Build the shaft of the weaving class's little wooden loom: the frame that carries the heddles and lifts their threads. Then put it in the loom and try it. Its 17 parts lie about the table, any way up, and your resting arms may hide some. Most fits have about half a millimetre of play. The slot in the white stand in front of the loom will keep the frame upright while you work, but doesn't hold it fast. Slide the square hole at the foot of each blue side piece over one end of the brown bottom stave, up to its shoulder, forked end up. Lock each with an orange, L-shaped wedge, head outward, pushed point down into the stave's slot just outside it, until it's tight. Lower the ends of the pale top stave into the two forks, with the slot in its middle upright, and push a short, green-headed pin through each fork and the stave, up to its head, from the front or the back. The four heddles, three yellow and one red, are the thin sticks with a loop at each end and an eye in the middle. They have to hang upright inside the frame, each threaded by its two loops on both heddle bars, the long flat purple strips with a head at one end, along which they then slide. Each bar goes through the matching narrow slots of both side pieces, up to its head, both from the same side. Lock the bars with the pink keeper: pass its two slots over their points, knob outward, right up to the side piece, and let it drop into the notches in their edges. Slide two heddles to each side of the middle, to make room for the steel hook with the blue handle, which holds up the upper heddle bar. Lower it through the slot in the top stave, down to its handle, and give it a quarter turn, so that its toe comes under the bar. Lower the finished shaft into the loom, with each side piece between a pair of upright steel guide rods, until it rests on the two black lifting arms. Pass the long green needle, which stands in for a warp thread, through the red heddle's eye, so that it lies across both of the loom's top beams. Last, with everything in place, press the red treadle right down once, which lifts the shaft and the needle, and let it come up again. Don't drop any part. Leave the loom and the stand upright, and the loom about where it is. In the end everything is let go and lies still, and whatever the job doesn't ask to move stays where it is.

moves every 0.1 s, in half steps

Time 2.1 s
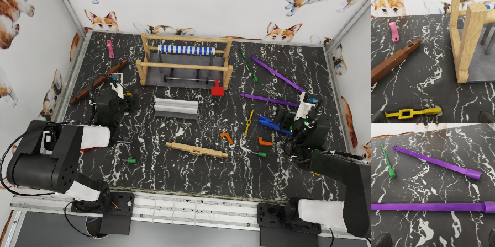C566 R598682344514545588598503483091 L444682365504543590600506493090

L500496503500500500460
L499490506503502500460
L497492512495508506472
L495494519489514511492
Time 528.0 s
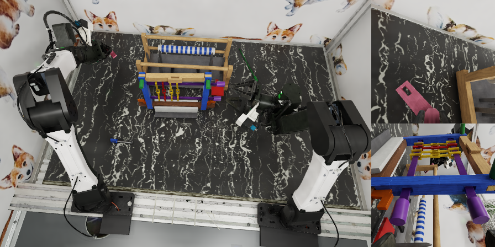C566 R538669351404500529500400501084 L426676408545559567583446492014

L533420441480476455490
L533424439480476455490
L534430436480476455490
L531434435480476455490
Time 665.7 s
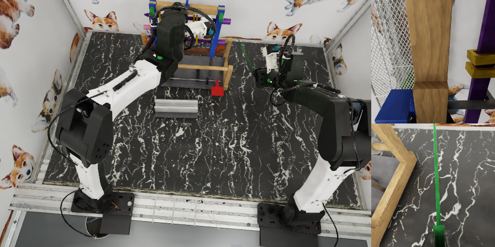C566 R570682385467561572595520526010 L496621401507506600496600494020

R451434472492510549490 L492434493524500482490
R465446481495508536490 L492432493524500482490
R470442491497508535490 L494434495522500483490
R472440494499510534490 L494434495521500484490
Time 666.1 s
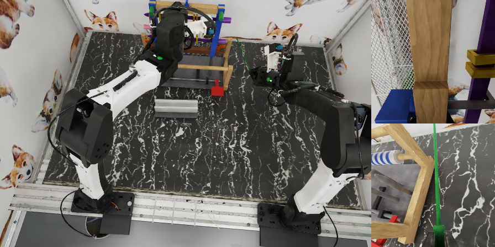C566 R565678382460558571590539519010 L496620401507505600498600495020

R476444496501508530490 L494438495521500484490
R481442502504508525490 L494438495520500487490
R487444510506508521490 L495438494520500487490
R491446515506508518490 L495438494520500487490
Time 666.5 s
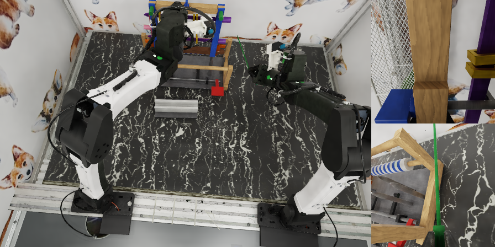C566 R563675381457555571586550513011 L496620401507505600498600495020

R492444516509506515490 L495438494520500487490
R492442516511506514490 L495438494520500487490
R492438519513506513490 L495438494520500487490
R493440518513504510490 L495442494519500488490
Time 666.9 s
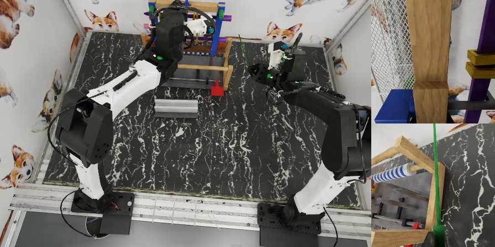C566 R563673382456553572583555509011 L496619401507502600499600498020

R493440518510506513490 L495448494517500489490
R493440518508508517490 L495456494513500490490
R493440518510506513490 L495464494509500493490
R492442516512504509490 L495466494508500494490
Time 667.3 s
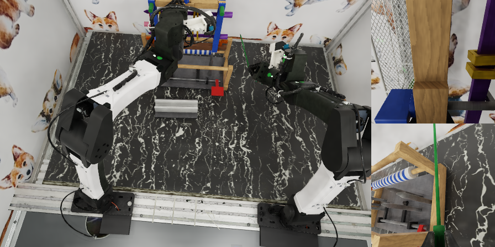C566 R562673382456553573580560504011 L496617401507499600501600500020

R494442515514500505490 L495468494508500494490
R494444515514500502490 L495468494508500494490
R497444515514500502490 L495466494508500494490
R497444515516500501490 L495468494508500494490
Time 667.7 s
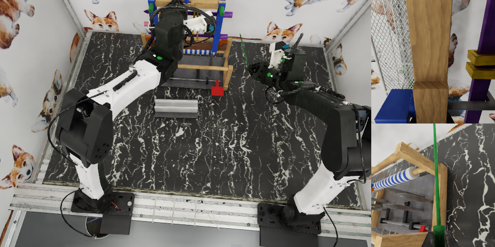C566 R562673382456553573579561504011 L496617401507499600501600500020

R497444515516500501490 L495466494508500494490
R497446515516500501490 L495468494508500494490
R497446515516500501490 L495468494508500494490
R497446515516498501490 L495468494508500494490
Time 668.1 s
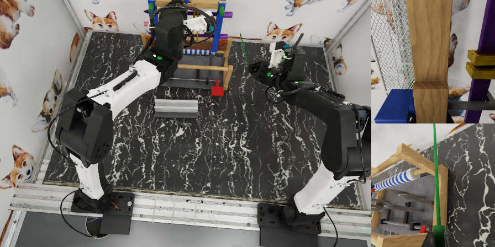C566 R562672383456552573579562504011 L496617401507499600501600500020

R497448512514498499490 L495468494508500494490
R497448512514498499490 L495466494508500494490
R497448512514498499490 L495468494508500494490
R497448512514498499490 L495470494506500495490
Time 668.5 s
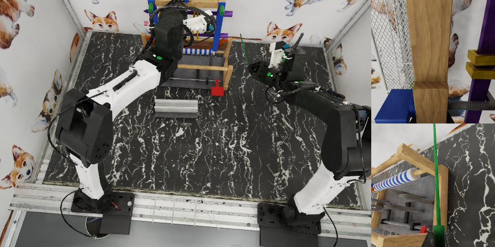C566 R562672383456552573579562504011 L496616401507499600502600501020

R497448512514498499490 L495472494506500495490
R497448512514498499490 L495472494506500495490
R497448512514498499490 L497472492506500495490
R497452512513498500490 L498474494506500498490
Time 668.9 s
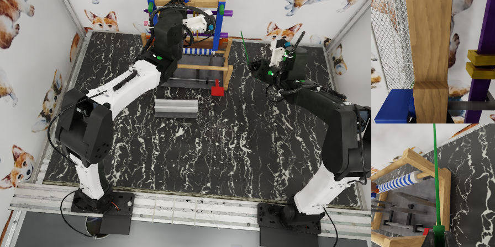C566 R562669384456550575579562506011 L496616401507498600502600502020

R497466510510500500490 L498474494506500498490
R498486504 L498474494506500498490
L498474494506500498490
R500504500 L498474494505500496490
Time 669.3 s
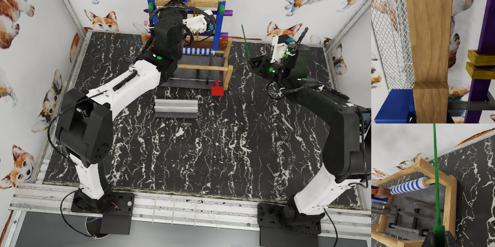C566 R561665385455547576578562508011 L496616401507498600503600502020

R500504500 L498476494506500498490
R500504500 L498476494
R500504500 L498476494
R502504499 L498478494
R503504500 L498478494
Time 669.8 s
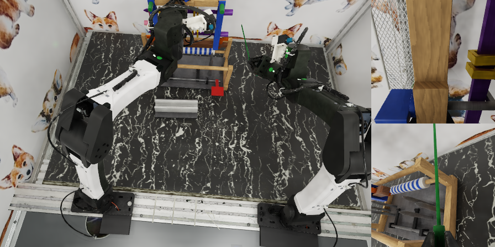C566 R561665385455547576578561508011 L496615401507497600503600502020

R503504500 L498478494
R503504500 L498480494
R503504500 L498480494
R503506500 L498480494
R503504500 L498480494
R503506500 L498480494
R502506499 L498482494
R502506499 L499486496
R502506499 L499492498
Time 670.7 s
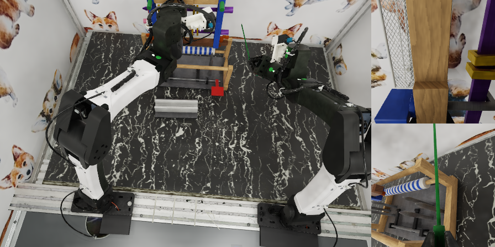C566 R561665385455547576578561509011 L495613401507495600504600504020

R502506499
R502506499
R502506499
R502506499
R502506499
R502506499
R502506499 L501504502
R502506499 L501510502498500504490
R502506499 L501516502
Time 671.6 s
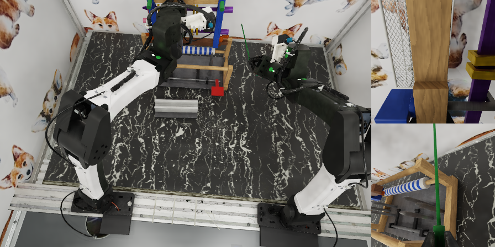C566 R561665385455547576578561509011 L495613400507495600503600505020

R502506499 L501528502495500506490
R500506497 L502538503492500506490
R500506497 L502544503491500507490
R502506499 L502548503489500506490
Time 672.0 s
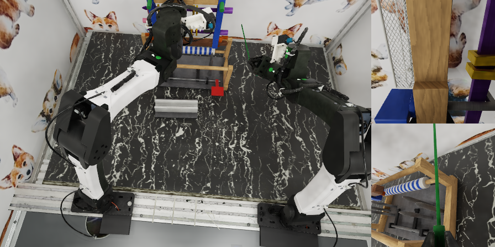C566 R561665384455547576578561509011 L495613400507496600502600504020

L504552505491502505490
L504550505491502505490
L502546503495502504490
L502540503498502501490
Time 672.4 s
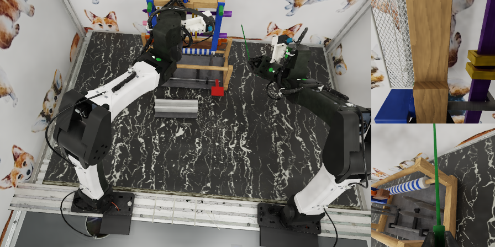C566 R561665384455547576578561509011 L495616400507497600501600503020

L502542503497502502490
L502542503495502504490
L504542505492502503490
L504540505492502503490
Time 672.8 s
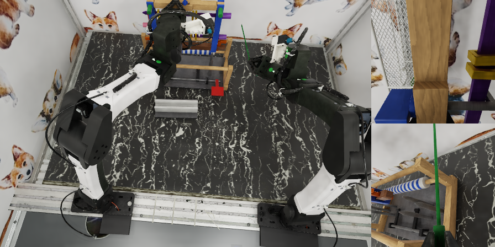C566 R561665384455547576578561509011 L495617400507496600502600504020

L504538505492502503490
L504538505492502503490
L504538505492502503490
L504538505492502503490
L504534505494500502490
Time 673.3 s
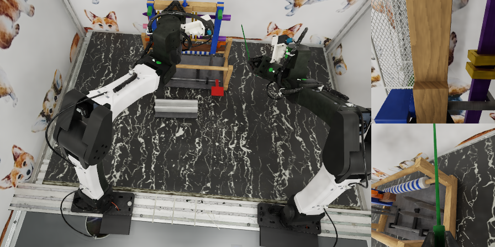C566 R561665384455547576578561509011 L495619400507497600501600502020

L504526505
L504520505
L504518505
L504518505
L504518505
L504518505
L504518505
L504516505
L504516505
L504516505
L504516505
L504516505
L504516505
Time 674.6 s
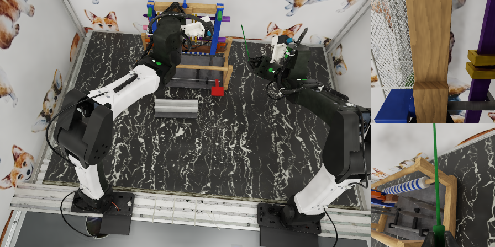C566 R561665384455547576578561508011 L495620400507498600501600502020

L504514505
L503508500
L502502499
hold
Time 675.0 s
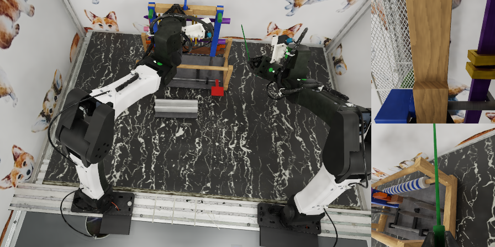C566 R561665384455547576578561509011 L495622401507499600500600501020

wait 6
L500504500
L498510501
L500514500498500501490
L501516502
L503512500
